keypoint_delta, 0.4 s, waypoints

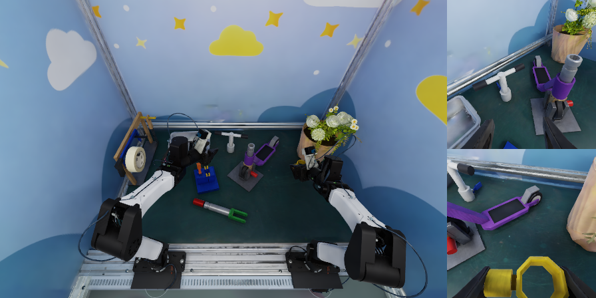R 355 704 506, -25 51 82, 96 2 28, 69. L -49 619 543, 66 28 70, 73 1 -69, 54. Camera 870, 0 76 65, 100 0 0

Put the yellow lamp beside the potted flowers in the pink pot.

R565595505530500518520497496 L500500500503500497497500504
